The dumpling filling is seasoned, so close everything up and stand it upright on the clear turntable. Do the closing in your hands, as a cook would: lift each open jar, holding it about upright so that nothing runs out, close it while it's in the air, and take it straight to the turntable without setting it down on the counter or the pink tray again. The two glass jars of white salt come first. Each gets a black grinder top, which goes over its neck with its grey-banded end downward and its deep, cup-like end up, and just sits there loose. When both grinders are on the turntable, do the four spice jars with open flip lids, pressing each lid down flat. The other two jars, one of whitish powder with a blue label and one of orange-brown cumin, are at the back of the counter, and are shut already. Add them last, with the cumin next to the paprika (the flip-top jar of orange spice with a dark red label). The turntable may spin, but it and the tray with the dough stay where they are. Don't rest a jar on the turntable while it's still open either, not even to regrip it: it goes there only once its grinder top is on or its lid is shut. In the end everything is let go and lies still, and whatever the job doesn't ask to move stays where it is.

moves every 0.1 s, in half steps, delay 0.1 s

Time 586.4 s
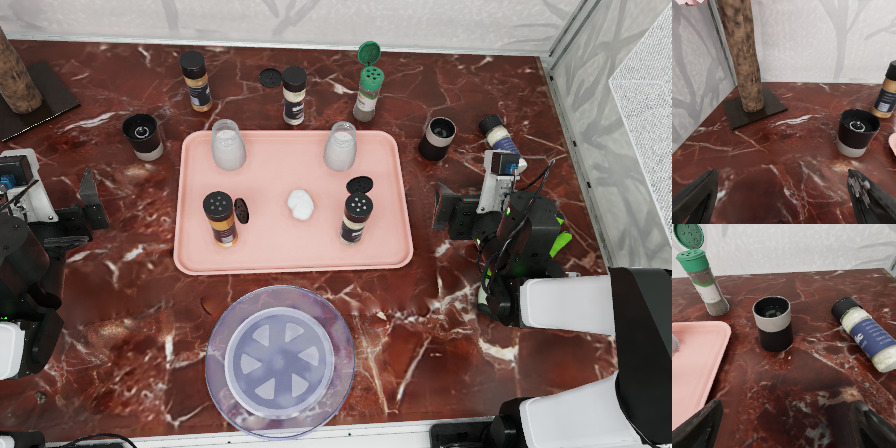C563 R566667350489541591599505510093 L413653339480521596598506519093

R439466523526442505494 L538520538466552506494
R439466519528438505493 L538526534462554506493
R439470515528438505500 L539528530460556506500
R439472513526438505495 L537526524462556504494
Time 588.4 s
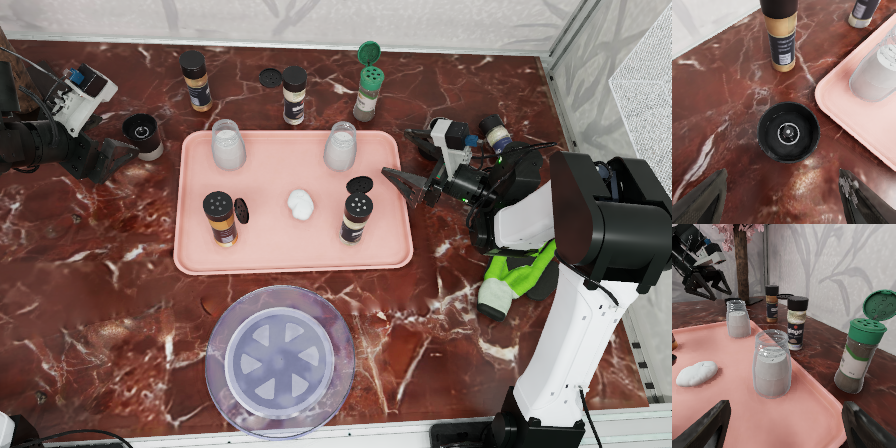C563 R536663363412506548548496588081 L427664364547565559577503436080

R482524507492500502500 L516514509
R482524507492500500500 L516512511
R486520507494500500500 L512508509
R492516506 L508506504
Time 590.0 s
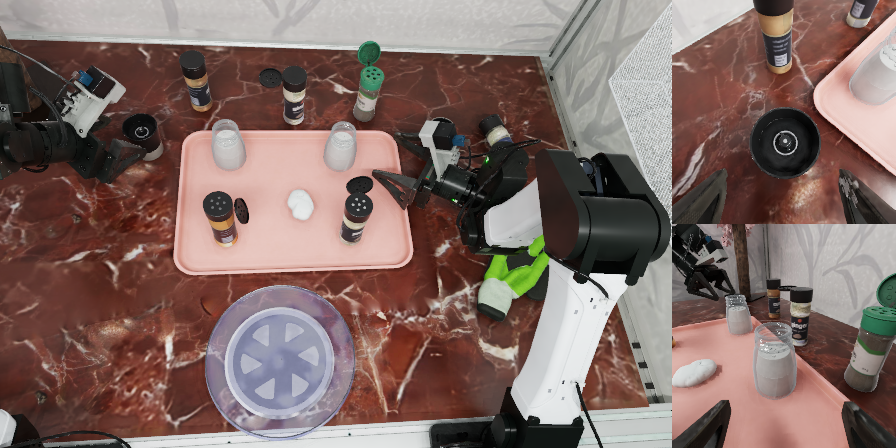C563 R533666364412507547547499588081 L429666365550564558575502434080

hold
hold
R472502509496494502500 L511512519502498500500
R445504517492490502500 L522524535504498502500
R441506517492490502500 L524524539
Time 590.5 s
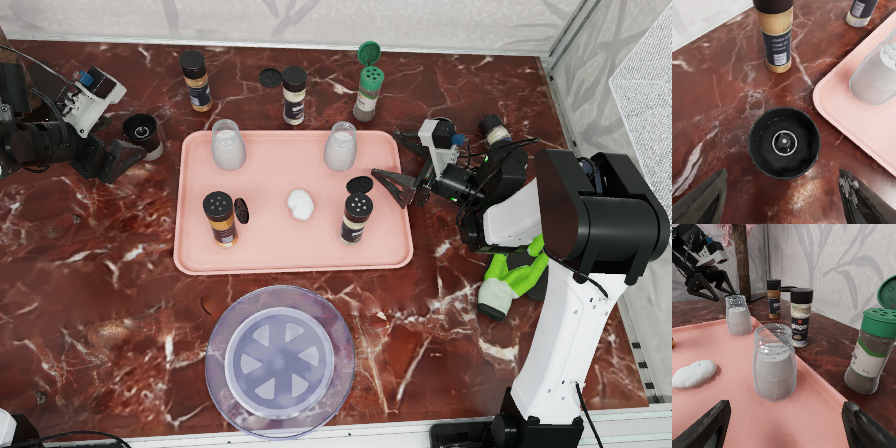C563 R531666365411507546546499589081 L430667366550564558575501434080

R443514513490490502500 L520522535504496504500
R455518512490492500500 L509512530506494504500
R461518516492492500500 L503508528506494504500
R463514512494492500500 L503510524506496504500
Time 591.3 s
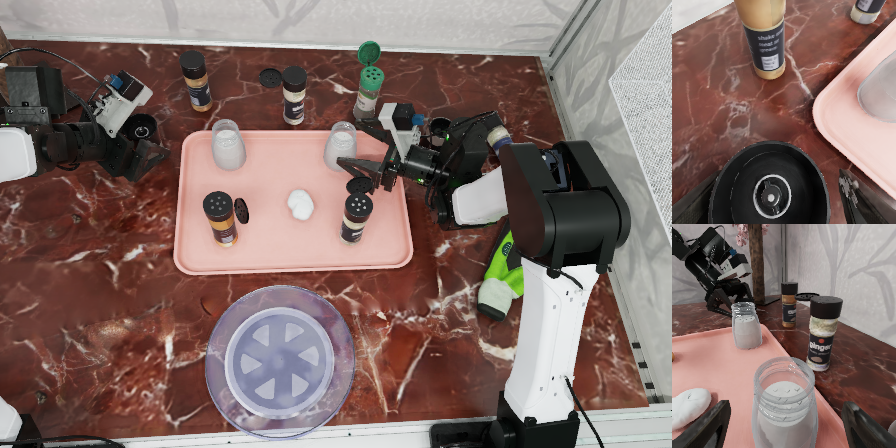C563 R517666369407507536536500593081 L436674371551565556575499433080

R482508505 L494498508504498504500
R482508505500496500500 L494498508504498504500
R482508503 L496500504
R488510503 L496500504
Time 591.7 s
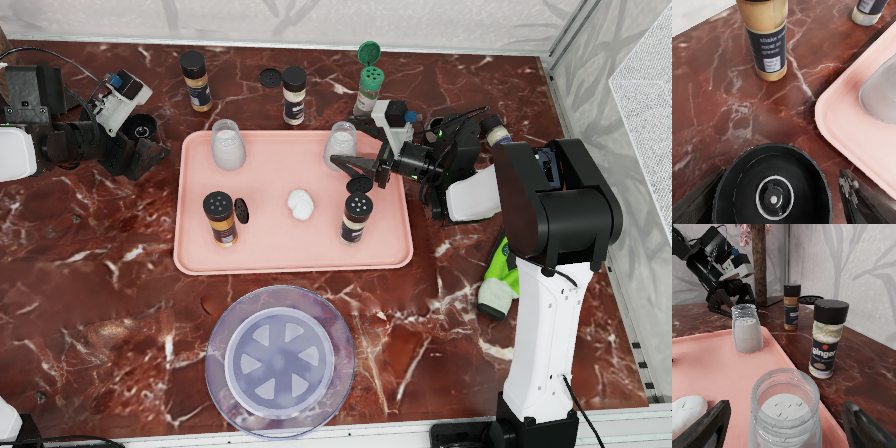C563 R514665370406507534534499594081 L436673371551564557575499434080

R494510502 L496500504
R498508502 L496500504
R500508500
R500508500
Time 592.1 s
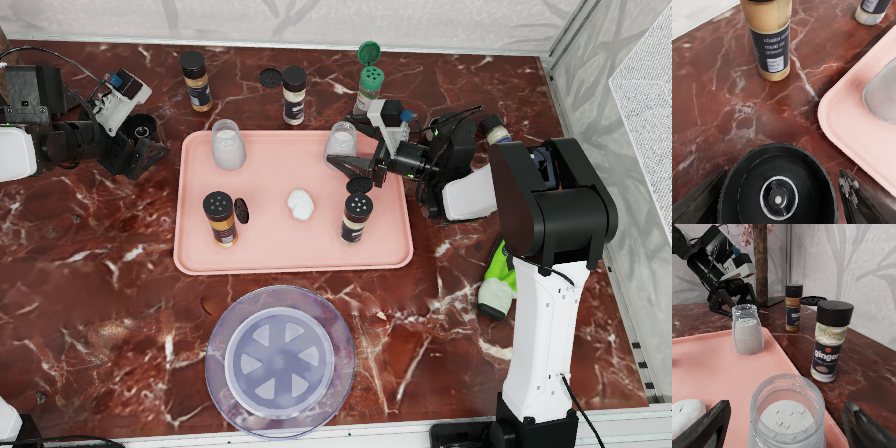C563 R513666370406507534534499594081 L435673372550564558575500434080

R500508500
R500506500
hold
hold
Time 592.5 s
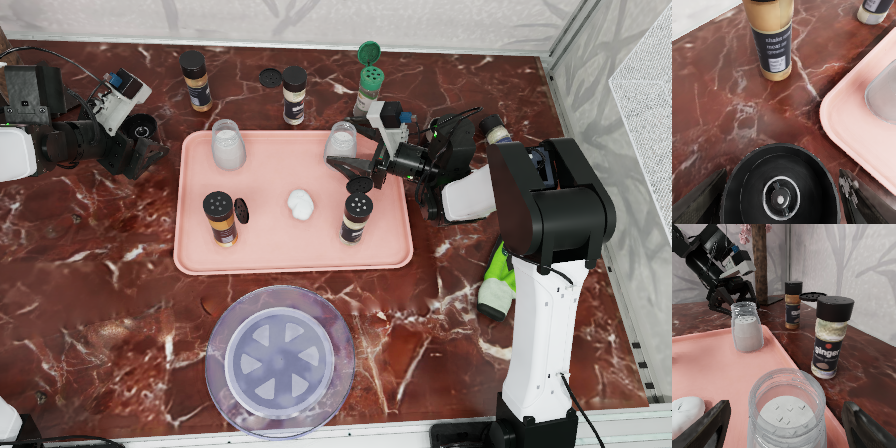C563 R513667370406507534534500594081 L435673372550565558576501434080

hold
hold
R500498500500498500460 L500500500500500500460
R500498500500498502460 L500500500500500500460
R500498500500498500460 L500500500500500500460
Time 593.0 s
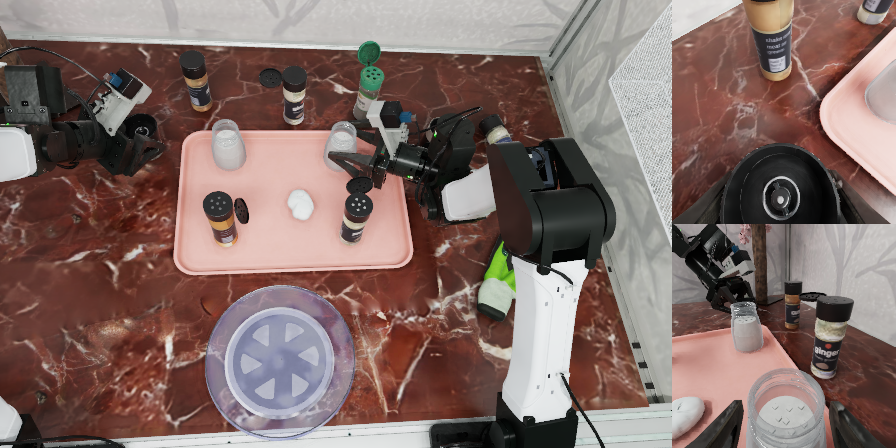C563 R513667370406507534534500594057 L435673372550565558576501434057

R500500500502500500460 L500500498500500500460
R500500500502500500460 L500500500500500500460
R500500500502500500460 L500500498500500500460
L500500500
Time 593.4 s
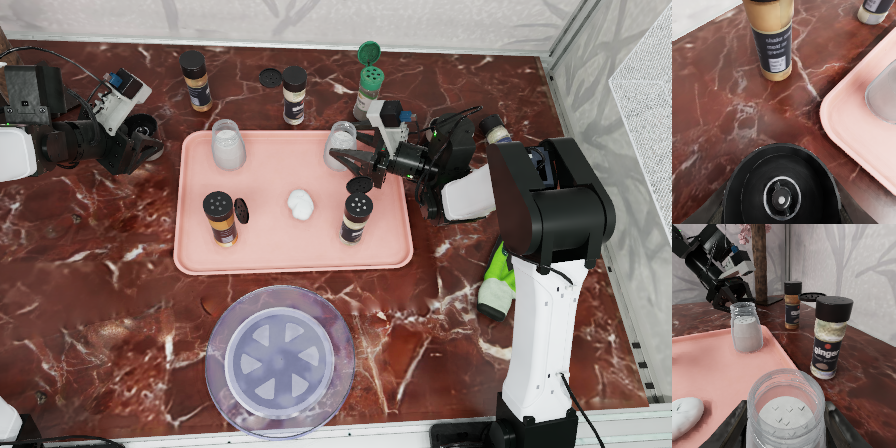C563 R513667370406507534534500594051 L435673372550565558576501434052

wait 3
L500502498
R500502500498500500490 L502502496498500500490
R500466500508500502490 L502482492
R500430500516498503490 L503462488496502498490
R500406500514500503490 L505436482494502498490
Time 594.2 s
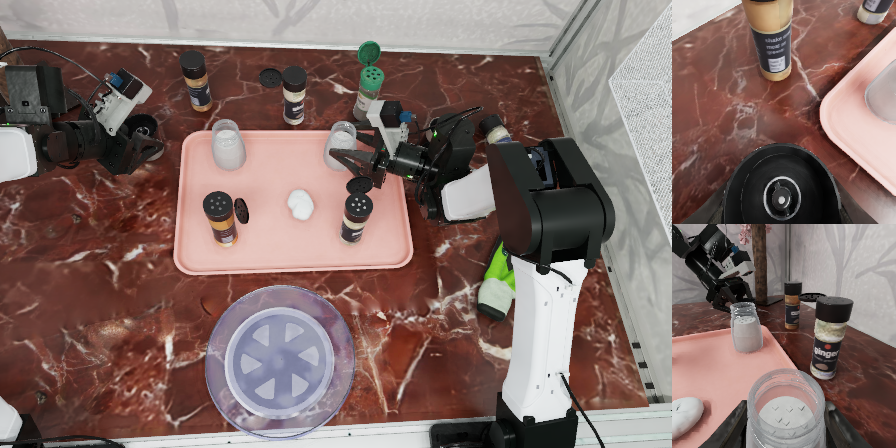C563 R513667370406507534534500594051 L435673372550565558575501434052

R502382500512500503490 L507410478492504498490
R500348498512508503490 L524374463494516494490
R500332494512516503490 L541350448498528492490
R486336467514530505490 L564354417497542486490
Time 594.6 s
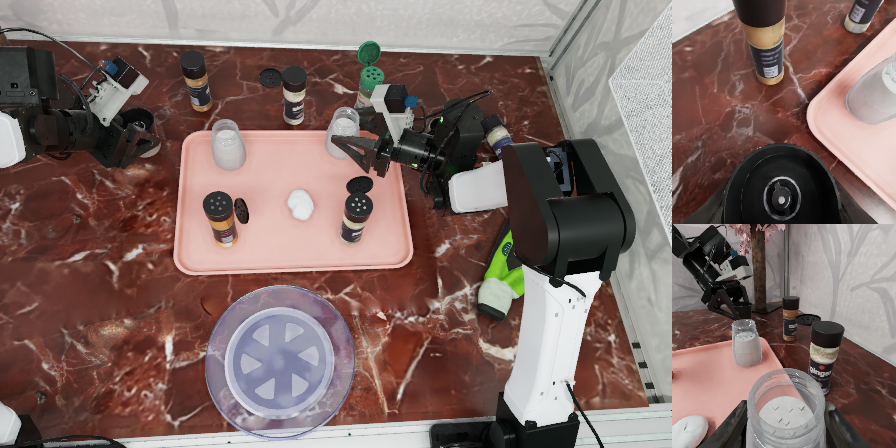C563 R513656371407507536536498593051 L436665369551567553574497433052

R471348441514540507490 L581372390491552482490
R464382424512540511490 L579402386487552481490
R467406426513538513490 L571422391487546483490
R481418439515540515490 L563428401489540483490
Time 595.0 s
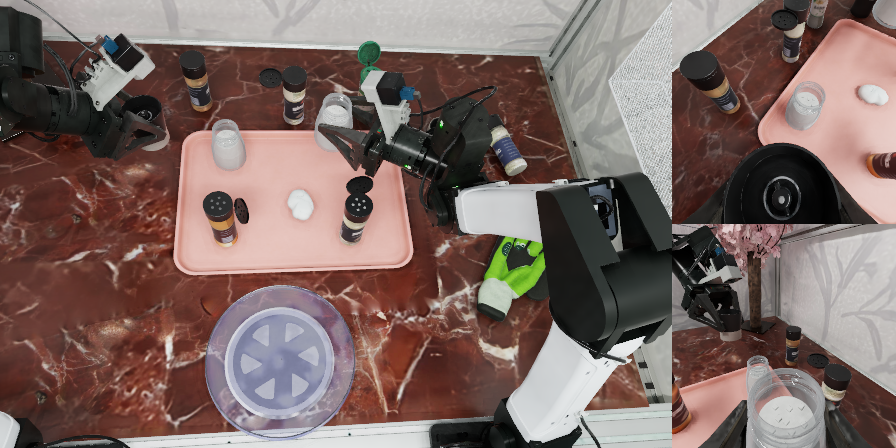C563 R506639360412505547547496588051 L446648358564566540558493419052

R500428464517536513490 L546438422493530486490
R500422460519532515490 L546430426495530486490
R496416450521532517490 L548422424497532486490
R491418432521530519490 L554416416497534484490
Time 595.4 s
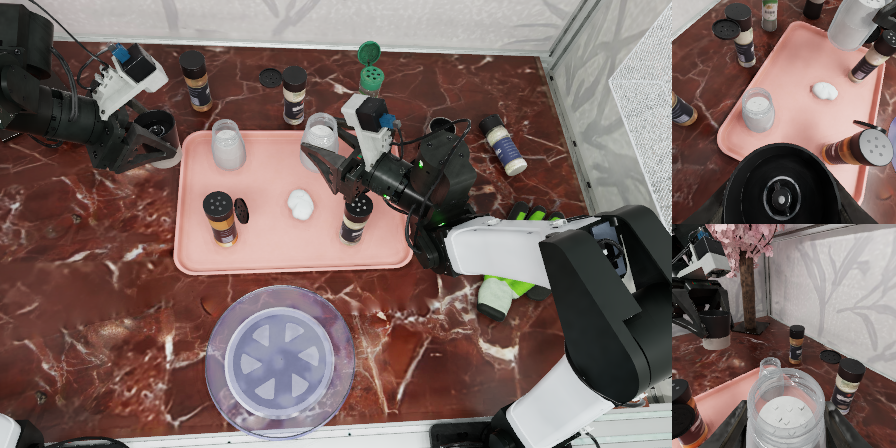C563 R502639351420507559559498581051 L453643349571565526545486412052

R493420446521524519490 L543424428499528484490
R498420452521524521490 L544426424497528484490
R504426454519528523490 L544426420495530484490
R503430440517530523490 L550422412493532482490
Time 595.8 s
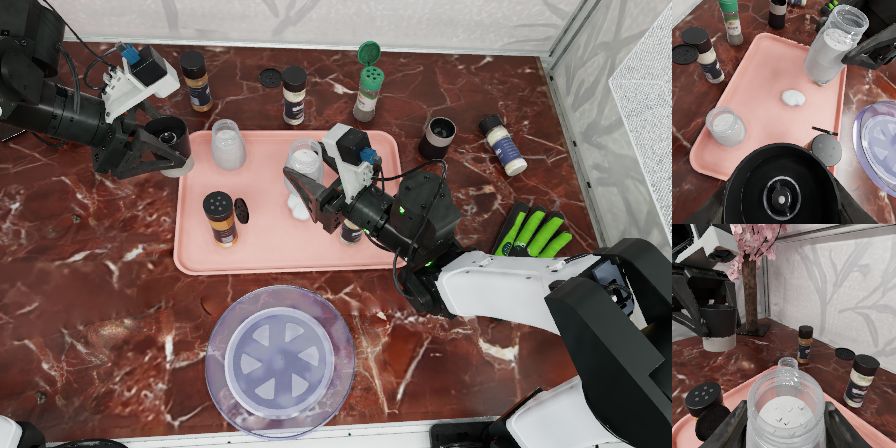C563 R497638340424506565565498576051 L459637341576563515532484407052

R502426450519522523490 L542432426493526484490
R504426454517522525490 L542432422491526482490
R508432452515524527490 L544430418491528482490
R507440444513528527490 L550426410489532481490
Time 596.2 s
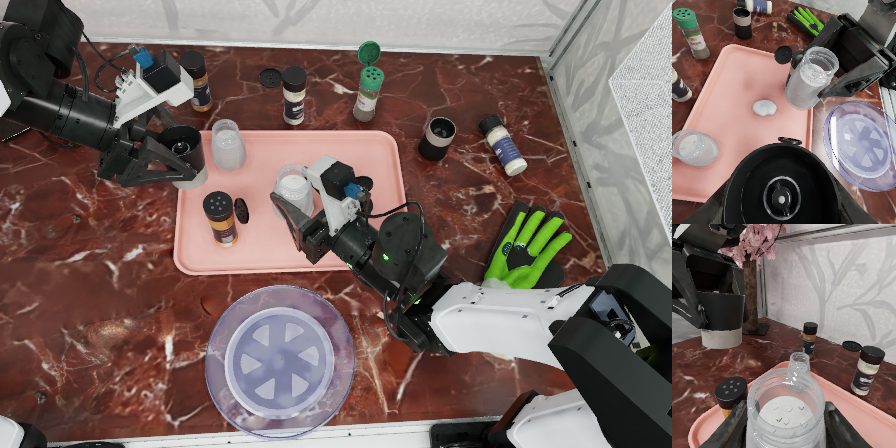C563 R494639331430505571571498571051 L466631333580560503518480404052

R493452432511522527490 L554426406491534482490
R493458438509524524490 L552428408491534480490
R497466446507526524490 L550434410491532482490
R492472454505524524490 L544454422493524484490
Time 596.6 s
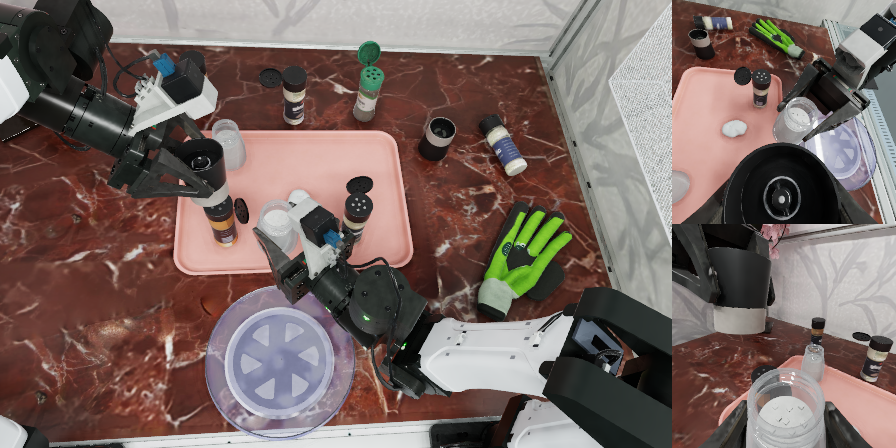C563 R489641318433504574574499567051 L474624323582557488500480402052

R492474462503520522490 L535474436493516486490
R493468470503518522490 L525488445493510488490
R495458478503516524490 L516490455496506490490
R500450492505512526490 L512480467498502490490
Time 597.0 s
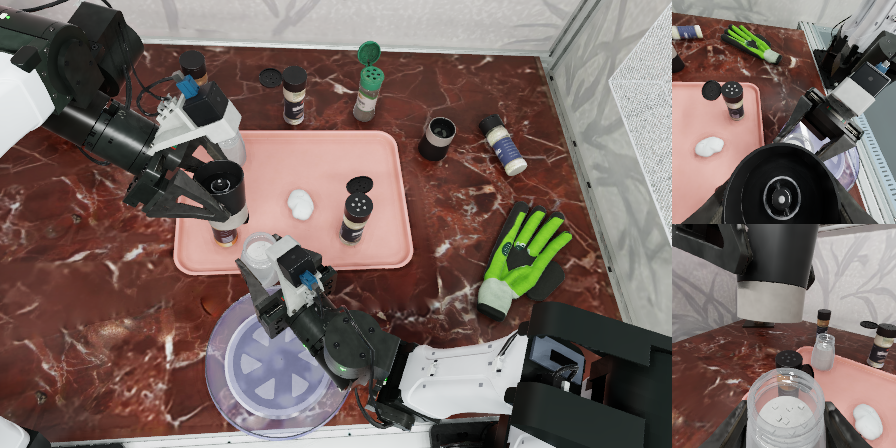C563 R485645309437506577577499563051 L480624315581555479490478403052

R498450496505508524490 L507478474498500490490
R498452496505506522490 L505478476496500492490
R492454490505502520490 L503482476492498492490
R491458488505500520490 L503482476492498494490
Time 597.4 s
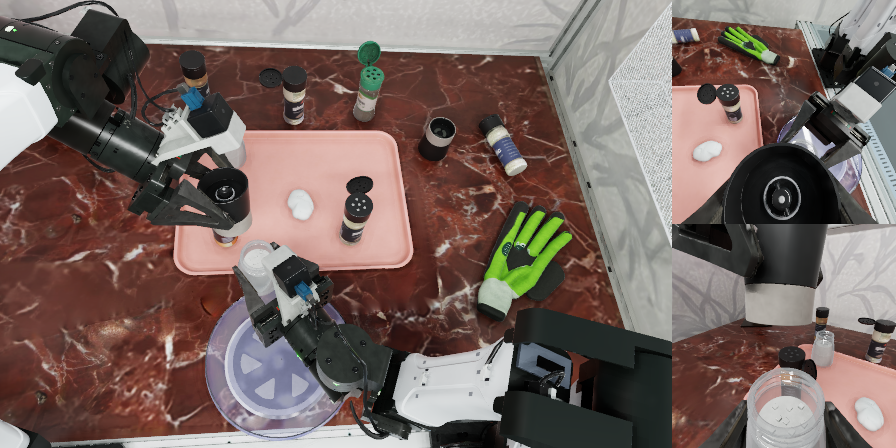C563 R484646307439506579579500561051 L481625314581554479488481403052

R490458490503500520490 L501482474490498494490
R490458492503500520490 L503480474492500494490
R490456492503500520490 L501480474492500494490
R492458494503500518490 L501480474492500494490
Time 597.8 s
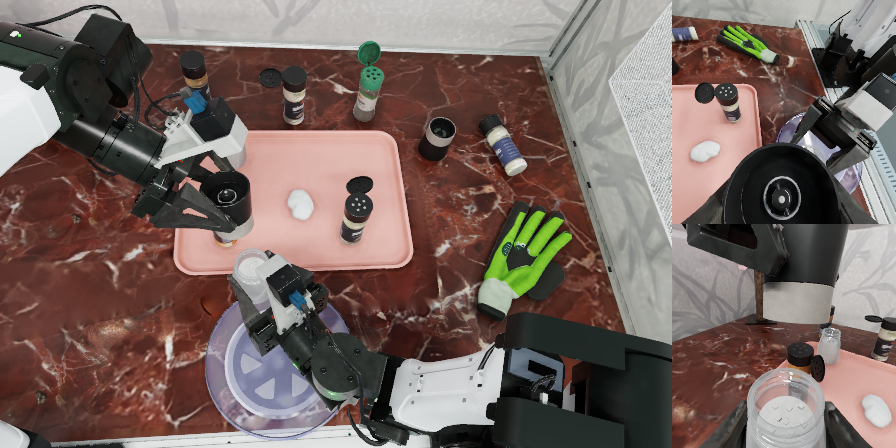C563 R482647305437506578578500563051 L481626314581554479488480403052

R494458498503502518490 L501480476492498494490
R498456500503502518490 L499478476492498494490
R498456502503502518490 L499476478492498494490
R498456502503502518490 L499476478492498494490
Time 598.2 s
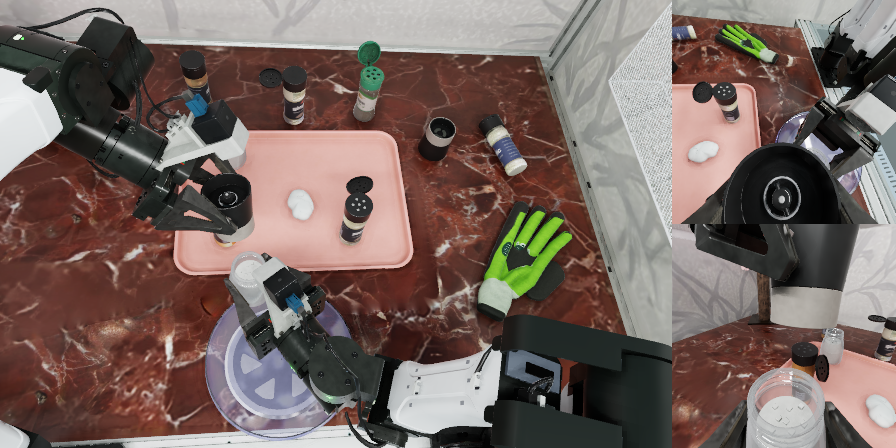C563 R482647304437506577577500563051 L481626313581554479488480403052

R498458502503502518490 L499478480492498494490
R500460502503502516490 L501486484492500496490
R500464500503502514490 L500494490494500498490
R502470500503500512490 L500500496
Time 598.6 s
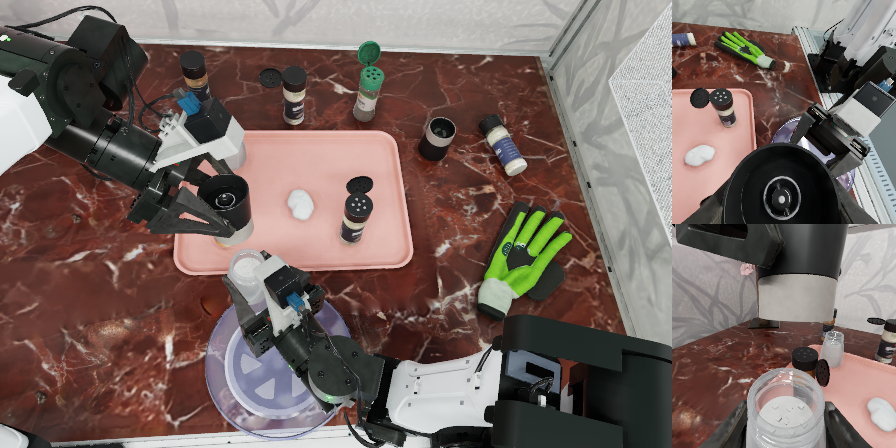C563 R481645304437504578578503563051 L481623311583552478488479403052

R502476500504500508490
R502484500502500506490
R500494500
hold
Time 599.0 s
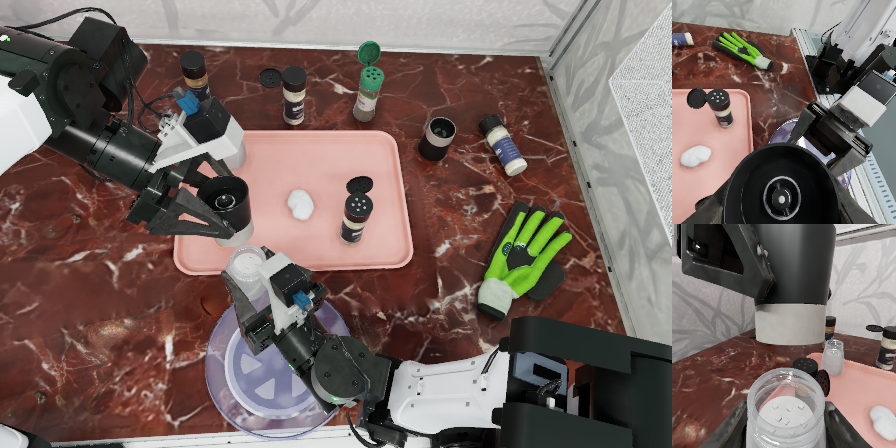C563 R481641304438500578578506562051 L481623310583551478488477403052

R500504500
R500504500
R500504500
R500504500
R500504500
R500504500
R500504500
R500504500
R500504500
R500504500
R500504500
R500504500
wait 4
L502510500
L506520498502498502490
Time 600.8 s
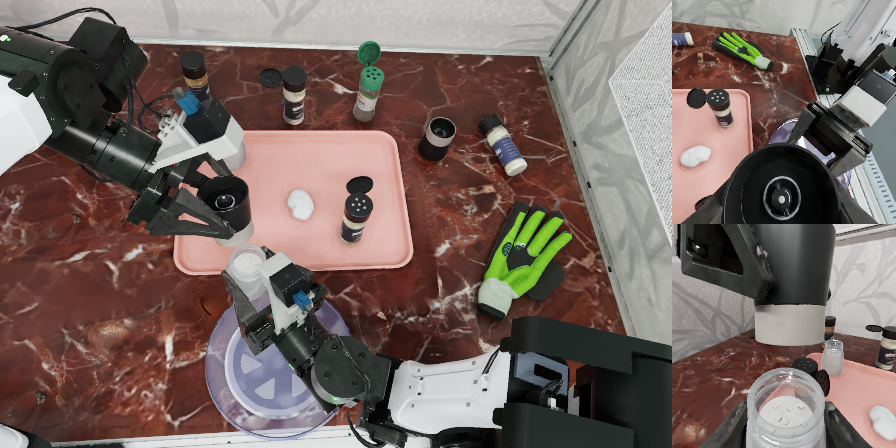C563 R481641304438500578578506562051 L481623310583551478488477403052

L508522494
L510516490506500502490
L513508489510498500490
L513506485512498499490
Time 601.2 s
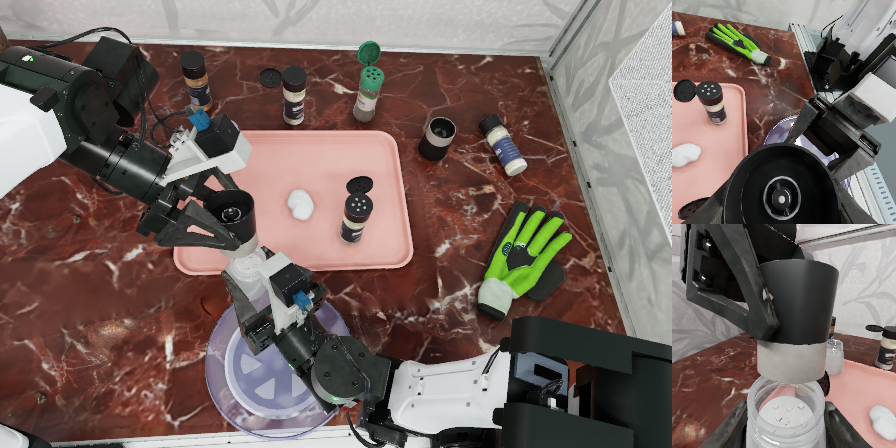C563 R481642304438500578578505562051 L483628309582551476488474404052

L515510479510498500490
R500494500 L517512481508498500490
R500492500 L517514481506498502490
R500488500502500506490 L517516481506498504490
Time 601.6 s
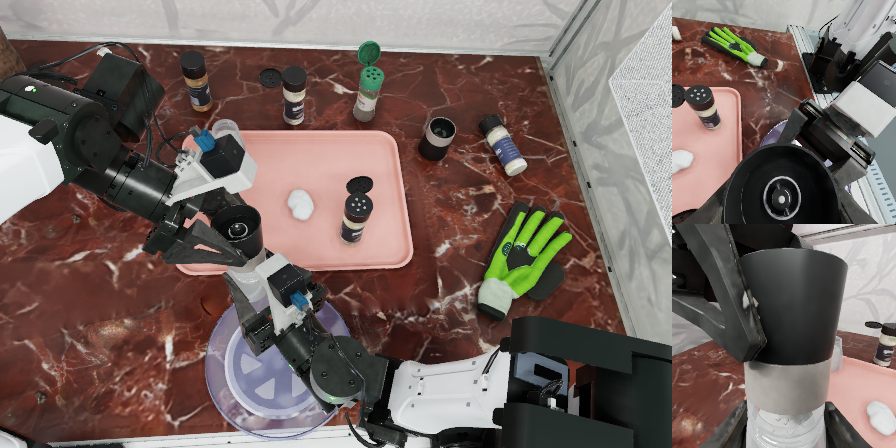C563 R482643304438502578578504562051 L485629304583550477488477404052

R500488500502500506490 L509516484508498508490
R498486500502500506490 L505518484507498512490
R498486500502498506490 L509518488509498514490
R498486500502498506490 L512518493511498519490
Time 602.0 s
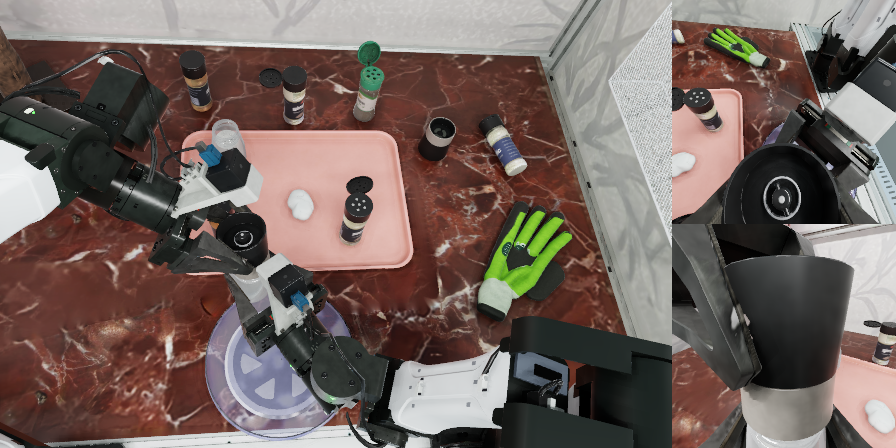C563 R482643304438503579579504562051 L486630303583553481489482402052

R496486500502498506490 L508522490515500523490
R494484498502498506490 L503524488521502525490
R492484498504498508490 L499522488523500525490
R492484498504498508490 L498520490523500525490
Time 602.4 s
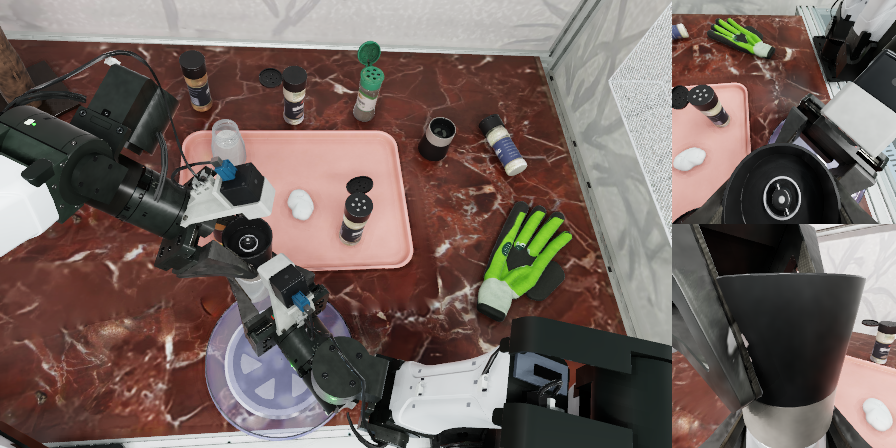C563 R482644305439503579579503561051 L488631302578561487490491401052

R494484500502498506490 L496510494525500525490
R494486500 L496502498525502523490
R496488500 L494498500517502519490
R496488500 L494496500511502515490
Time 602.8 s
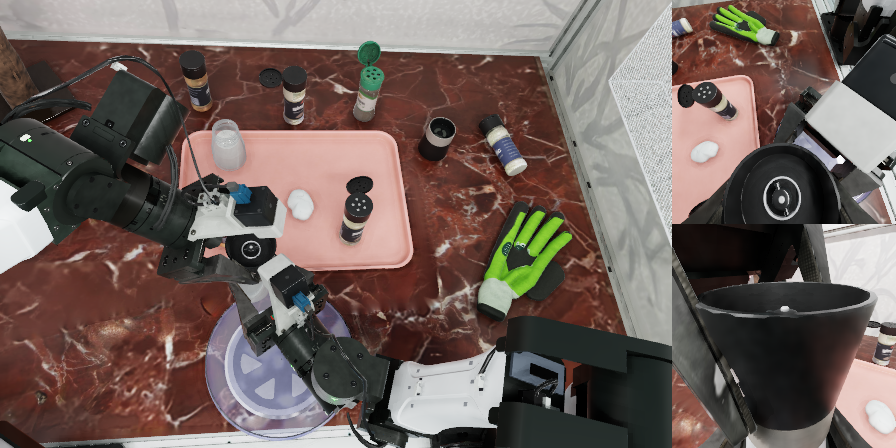C563 R482643304438502579579504562051 L488631301572569494489502401052

R498490500 L496492500506502508490
R498494500 L500494496502502504490
L500496496
hold
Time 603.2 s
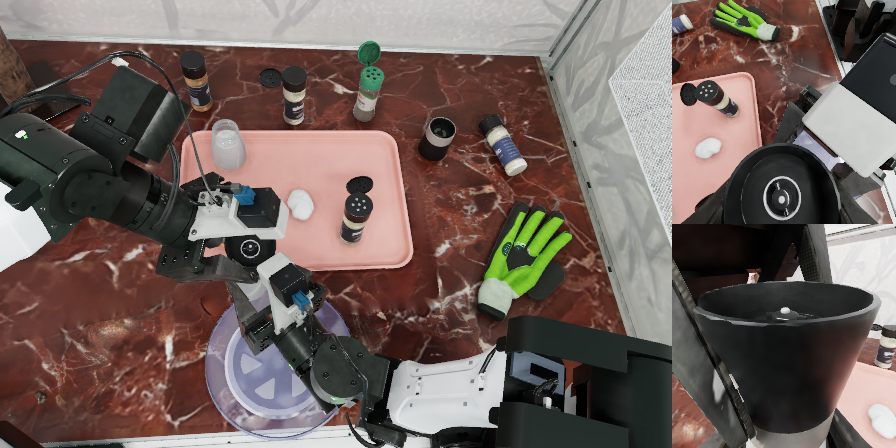C563 R481642304438500578578505562051 L488630301571571495489503401052

hold
hold
hold
hold
hold
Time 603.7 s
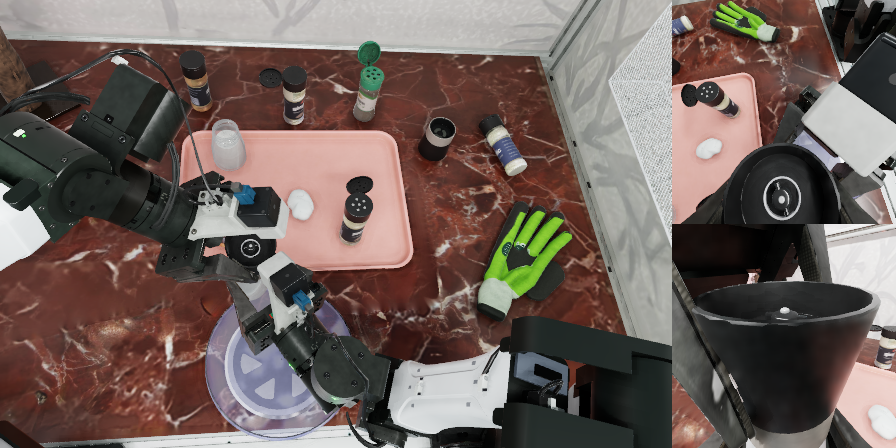C563 R482641304438500578578506562051 L488630301571571495489504401052

R500504500
R500504500
R500504500
R500504500 L500500498498500502518
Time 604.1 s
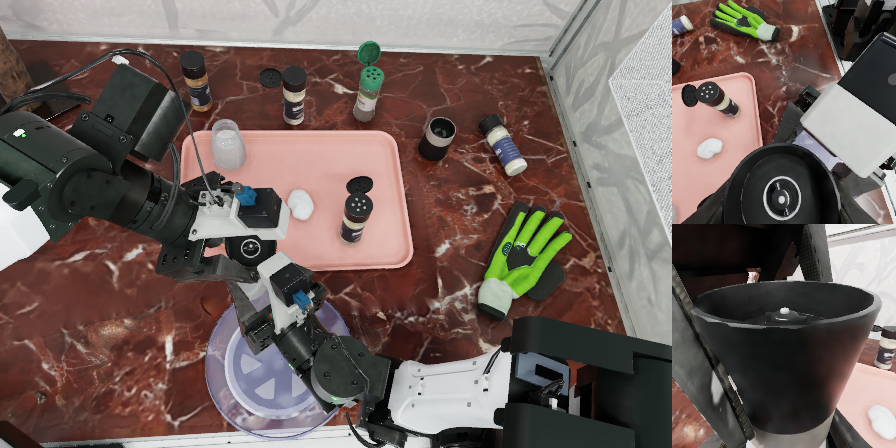C563 R482641304438500578578506562051 L488630301570571495488504401052

R500504500500498498490 L498498496498500502518
L498498494496500502517
R506518500500500494490 L496494502
R508524502498502492490 L476476503498500500500
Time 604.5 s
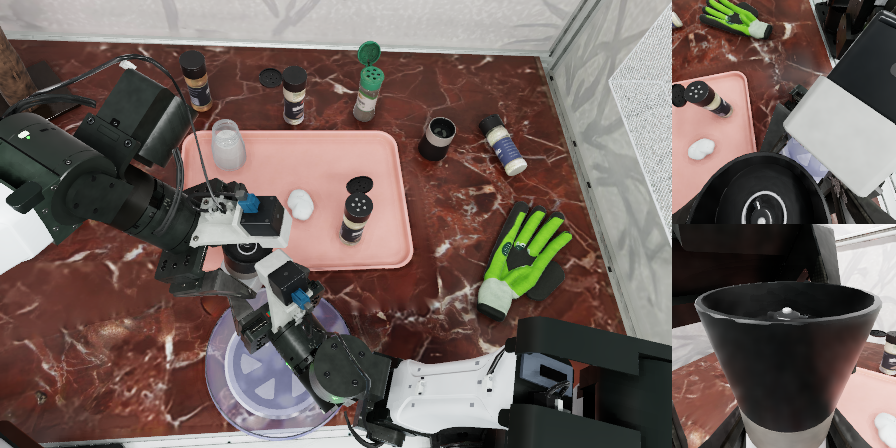C563 R480639304437498577577507563051 L488630299569572492487502401069

R510524502498502492490 L456460500
R510524504498504492490 L440442503
R512526503498504492490 L431432511
R510526502498504492490 L441436509
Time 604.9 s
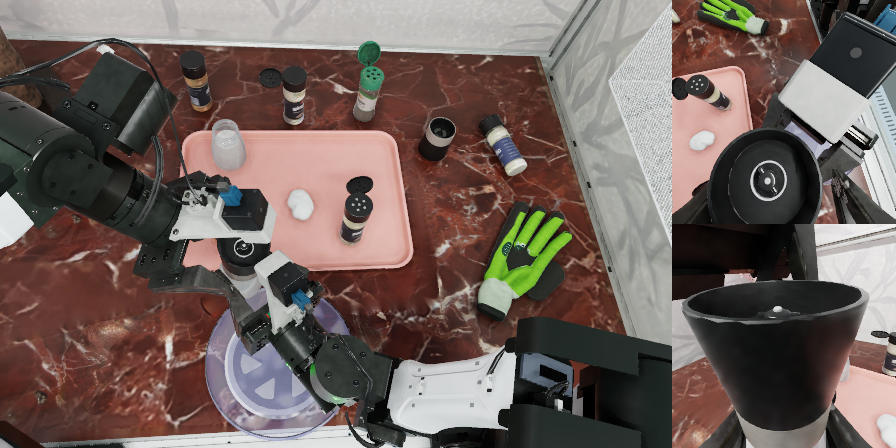C563 R480639304436498577577507564051 L482626299567574491486500401070

R510520500498508492490 L461446516502500490500
R508514500498510492490 L477458521505500488500
R510514494496514492490 L480478551509490480500
R509514486494516490490 L478488577515480471500
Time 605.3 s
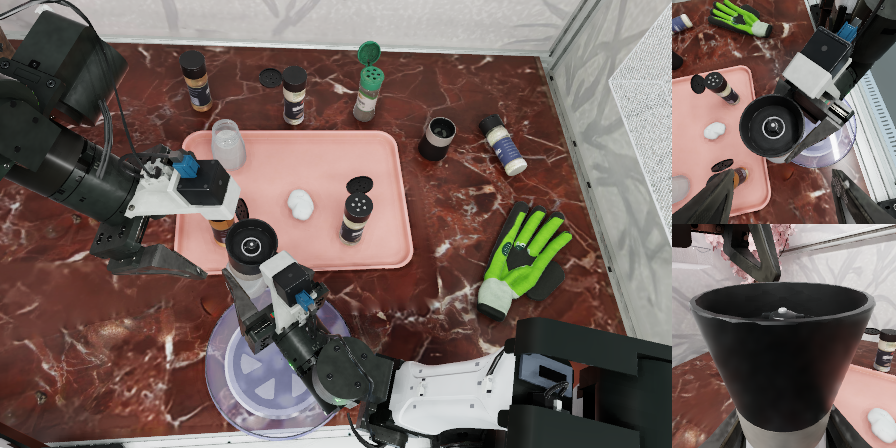C563 R482640304439498579579507561051 L476618300568573492486502401070

R507514484494514490490 L480494583517478469500
R511514482494518490490 L484508587520476467500
R513510481494522490490 L488508592522474465500
R511510480494522492490 L488508590520474465500
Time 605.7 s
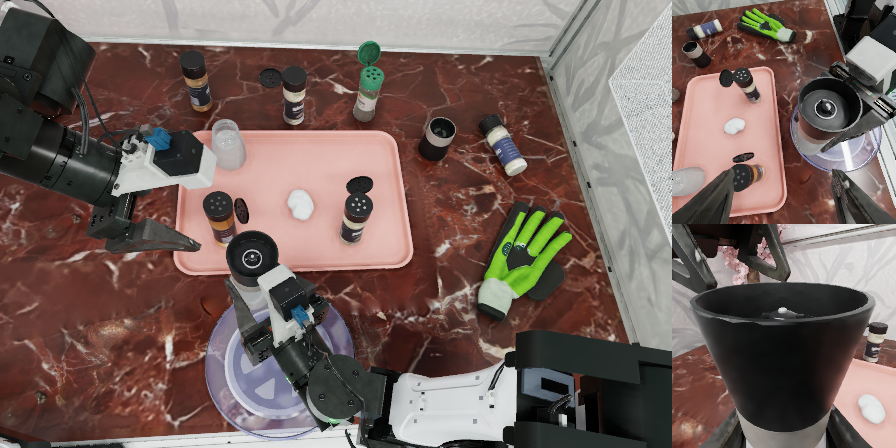C563 R483642301444502583583504556051 L472622310575566501496506400070

R509512470494524490490 L486508591520472465500
R510516462494526490490 L486508593520472465500
R508518464494524490490 L484506581517476469500
R498532468494520492490 L480506587517476469500
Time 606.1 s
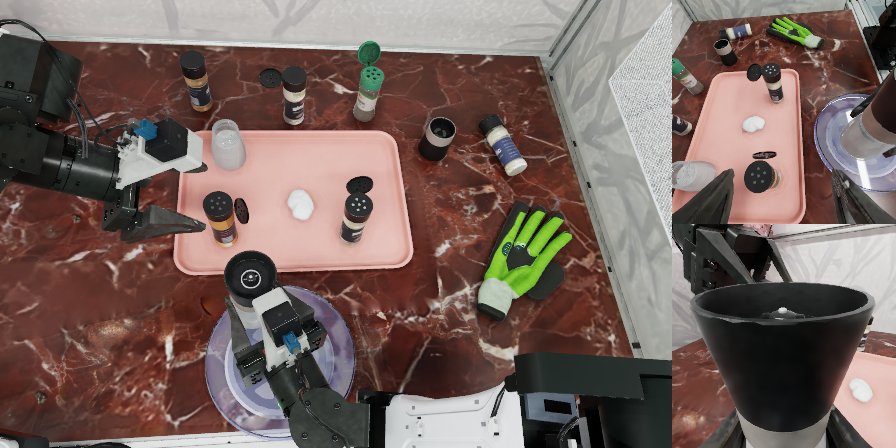C563 R483643295451504587587503549051 L470630320582557512509507401070

R491548476496518494490 L476510593520474467500
R482562493498510492490 L469522597516472465506
R480566507498502492490 L466526594516472467506
R485554519500500494490 L466514594520474467506
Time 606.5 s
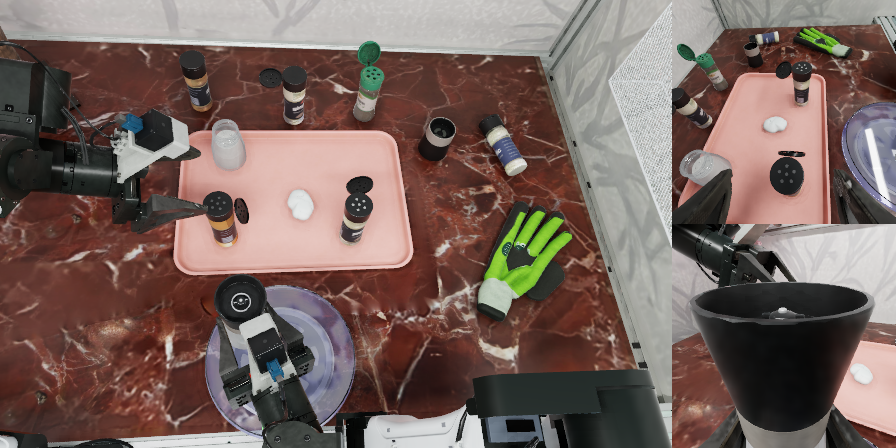C563 R481648291455507589589502545051 L467637329586546523522508403074

R487540519 L466506592522476467500
R489534516500500498490 L464504586521476469500
R490528508500500496490 L462504582521478471500
R492522502 L460506574521478473500
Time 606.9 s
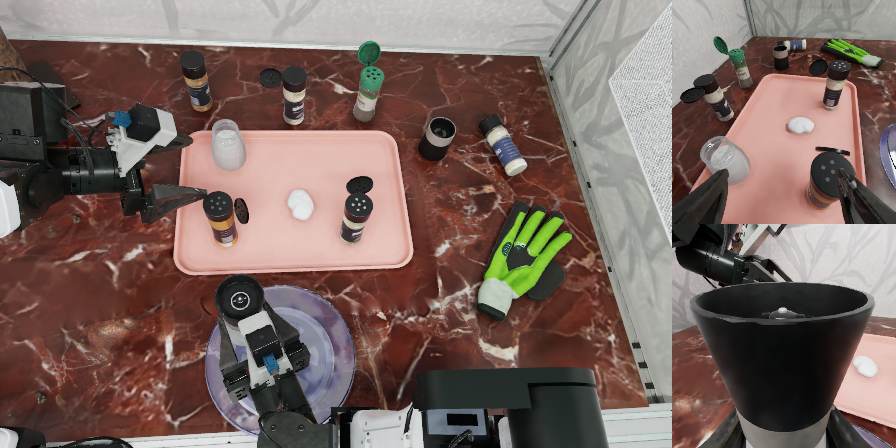C563 R481654293456507589590502544051 L464645340587535534534506406078

R494516500498502494490 L461506570523478473500
R496516500498502492490 L461510562523476475500
R496516500498502492490 L461510560523476477500
R498518502500502490490 L461508556523476477500
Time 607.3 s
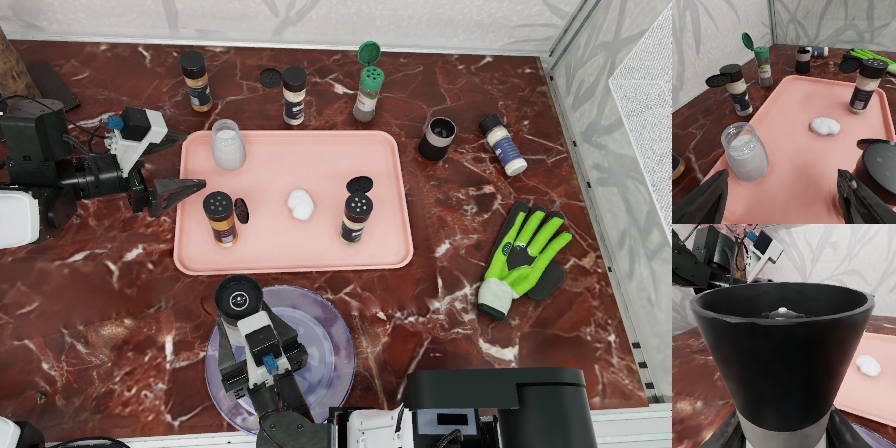C563 R480655293456506589590504544051 L460653347587526543543503410078

R500518502500502490490 L461504554523476479500
R500518502500502490490 L464492544521478483500
R500518500500502490490 L466488540521480485500
R500516500500502492490 L468484537521482487500
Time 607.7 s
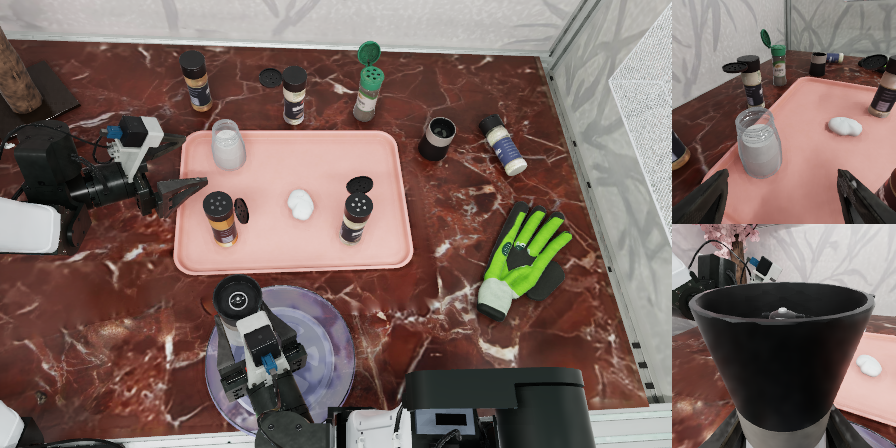C563 R480655293456507589590503544051 L459659352585517549550501413078

R502512502500502494490 L468490535517482489500
R502506502 L469490531514484491500
L469486527512486493500
L471486523510488492500
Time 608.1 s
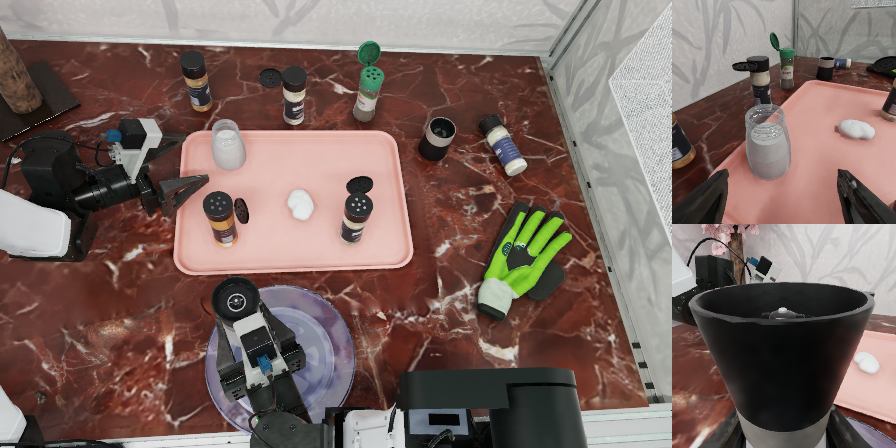C563 R480657293457508590590500543051 L458662355584513552552501415078

L471490521508488494500
L473492521506490494500
L473492521506490496500
L473488521508490496500
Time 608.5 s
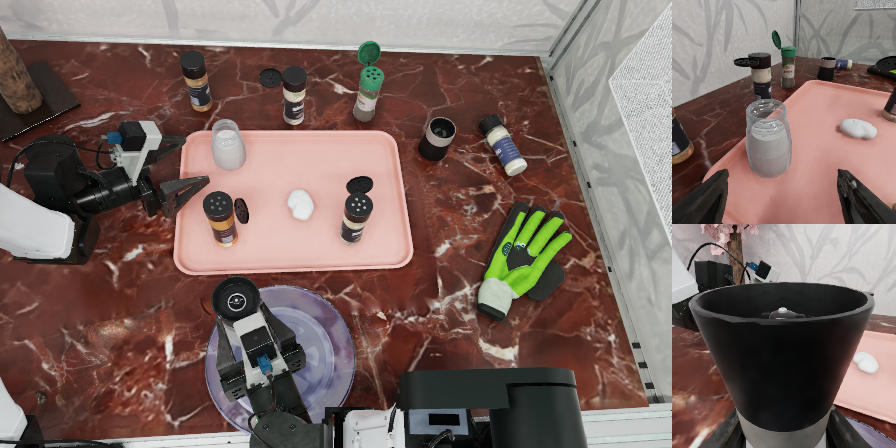C563 R480657294457508590590500543051 L458664355584512552553498415078

L473482521510490496500
L473480521512490497500
L473478521512490499500
L473478521512490499500
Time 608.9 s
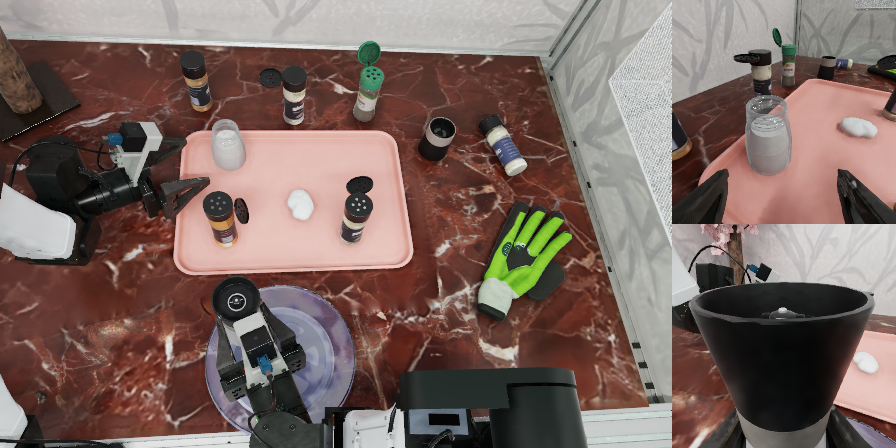C563 R480657294457508590590500543051 L458665355584512552553497415078

L473478521512490499500
L477480517510492498500
L485486511508494498500
L494492504
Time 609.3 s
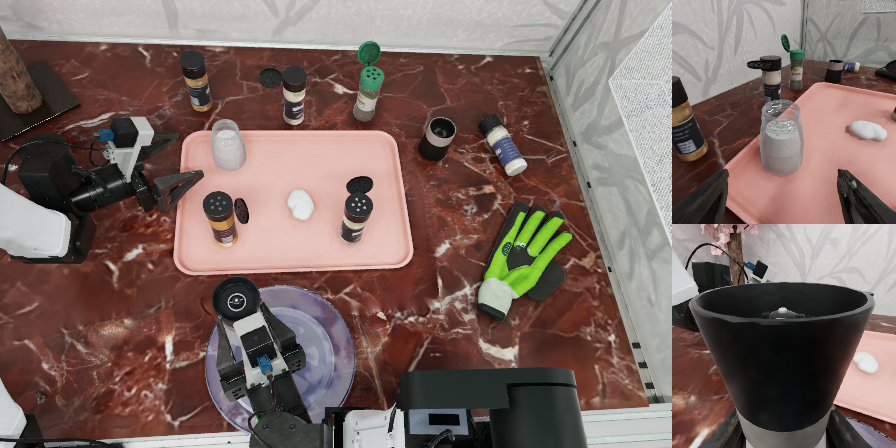C563 R480657294457508590590500543051 L455663357583510556556500417078

hold
hold
hold
hold
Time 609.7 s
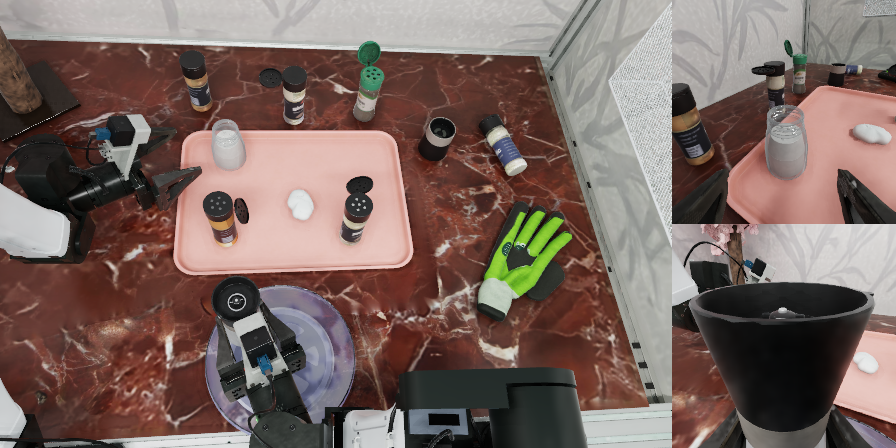C563 R480657294457508590590500543051 L455662358582508557557501418078

L500504498
L500504498
L500504498
L500504498
L500504498
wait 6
R504510502500504500490 L498502500
R508522502502510502490 L494498502
R506532502500508500490 L494498502
R504536502500504500490 L496496502
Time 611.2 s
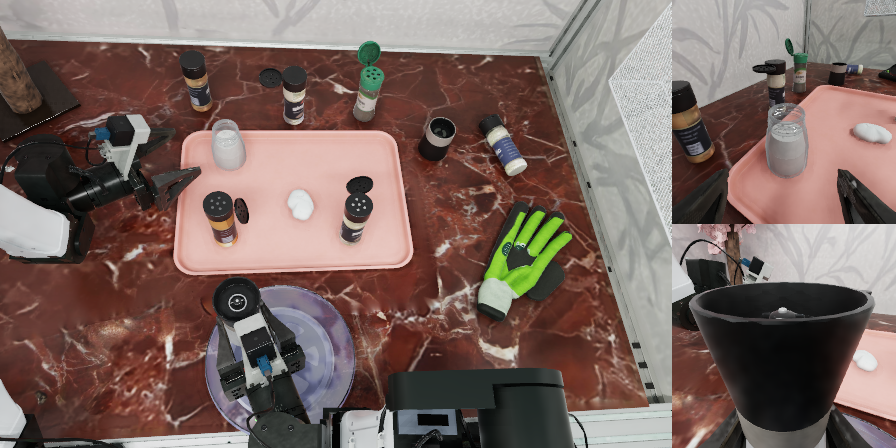C563 R480659294459508591591500541051 L454662358582509557557500418078

R502522500 L500496500
R500514500500500502490 L504494500
R500502500500500502514 L504494500
R502498500500498498513 L504494500
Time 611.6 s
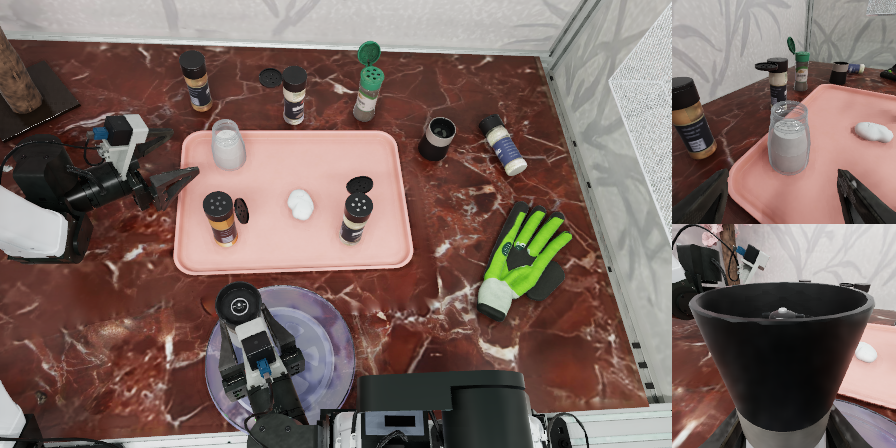C563 R480663294460508591592500540051 L454663358581510557558500418078

R506502500500500496512 L502494500
R510512500500502492500 L502494500
R531510481501504486500 L502494500
R550506462499508480500 L502494500
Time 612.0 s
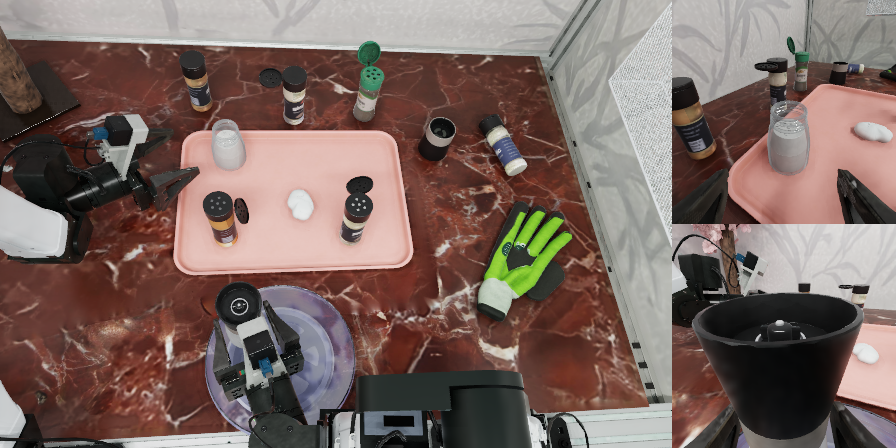C563 R480662294460506592592503539063 L454663358582509557557500418078

R559498439501504476500 L502494502
R559486429503502474500 L502494502
R548498452503504476500 L502494502
R534486468506500468500 L500496502
